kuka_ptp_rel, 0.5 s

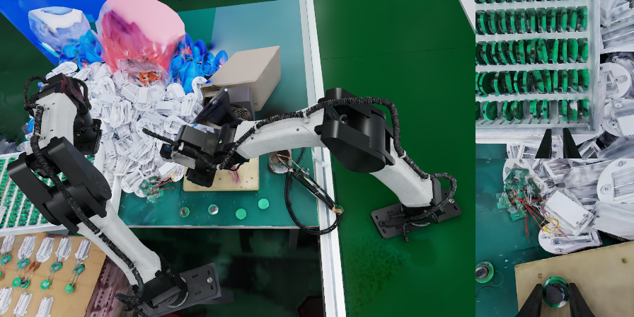R joints 61 129 99 -24 1 0, 276 189 53, 29 51 -81, 87 -49 1, 27. L joints 11 120 104 -65 -21 -63, 420 454 108, 8 38 -92, 97 -24 -1, 11. Camera -105 58 755, 48 1 -88, -27 -95 -15

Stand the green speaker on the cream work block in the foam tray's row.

R: PTP_REL {A1 3.55, A2 -16.80, A3 -8.97, A4 -7.90, A5 -3.11, A6 -5.53}
R: GRIP(22.2)
L: PTP_REL {A1 -0.17, A2 -34.01, A3 -33.69, A4 16.03, A5 21.99, A6 46.56}
L: GRIP(16.9)
